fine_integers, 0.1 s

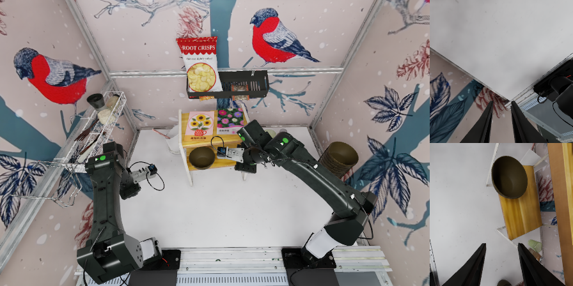R 283 -25 300, 38 38 -84, 92 -13 36, 48. L 208 382 221, 13 7 -99, -80 -58 -15, 29. Camera -119 51 897, 64 1 -77, -1 -100 -2
28349,-2530,29955,-21810,-20582,-8753,4777,20763,38186,22084,-26848,13750,-1300,2864

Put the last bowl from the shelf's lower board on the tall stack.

28504,5778,29242,-19848,-21576,-10759,4836,20738,38178,22063,-26855,13733,-1290,2924
